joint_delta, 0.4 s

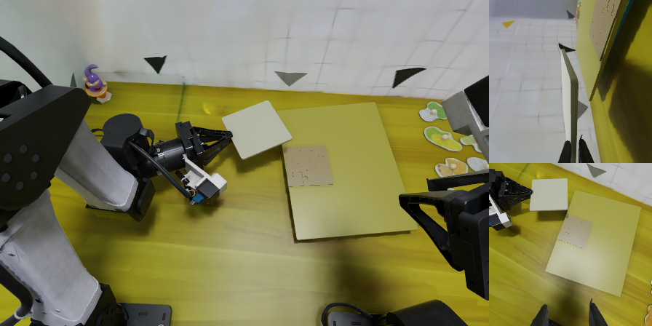R joints 16 42 71 -81 -5 -7, 147 -170 290, 57 27 -77, 42 -91 0, 31. L joints -6 116 23 79 57 98, 332 54 83, 45 -89 -13, -11 9 -99, 5. Camera 52 0 549, 44 3 -90, 4 -100 -1

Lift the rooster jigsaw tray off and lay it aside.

L555492482436441578496
